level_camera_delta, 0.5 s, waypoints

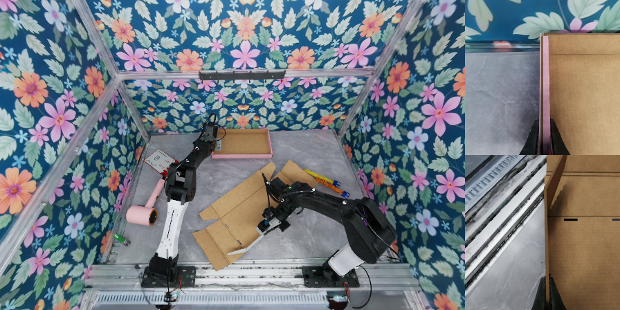R 120 841 254, -50 76 -40, -62 1 79, 4. L -125 877 756, 0 72 70, 100 0 0, 10. Camera 910, -1 79 61, 100 2 0

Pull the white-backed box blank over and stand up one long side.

R498518503501500500496 L500514498499500500490
